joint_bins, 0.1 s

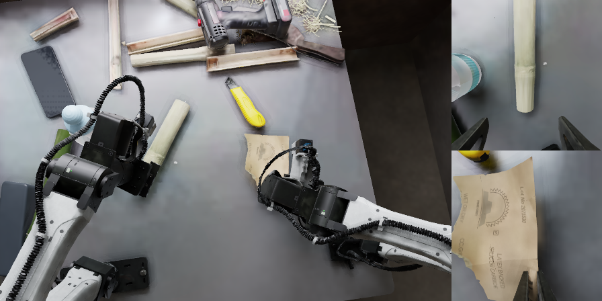R joints 61 72 37 -41 17 72, 157 -132 51, 37 7 -93, -20 -97 -15, 9. L joints -27 75 62 -64 2 6, 228 188 142, 19 -13 -97, -55 -83 0, 75. Camera 97 18 949, 17 -2 -99, -14 -99 0

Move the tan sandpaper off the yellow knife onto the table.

128 124 125 127 127 129 8 128 128 128 128 128 128 204
